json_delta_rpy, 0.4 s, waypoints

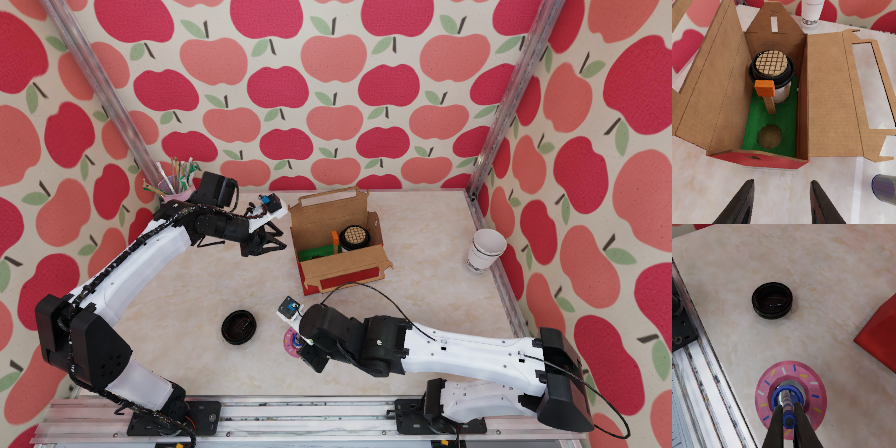R 125 4 180, 38 61 -70, 85 -53 -1, 6. L 333 63 250, 22 -74 -64, -96 -28 0, 37. Camera -139 -82 861, 65 1 -76, -1 -100 -2

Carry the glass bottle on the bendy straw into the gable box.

{"right": {"position": {"x": 43.0, "y": -5.9, "z": 156.1}, "rotation": {"roll": 0.9, "pitch": 1.8, "yaw": -3.8}, "grip": 0.00}, "left": {"position": {"x": -0.2, "y": -0.1, "z": 0.0}, "rotation": {"roll": 0.0, "pitch": -0.1, "yaw": -0.1}, "grip": 0.39}}
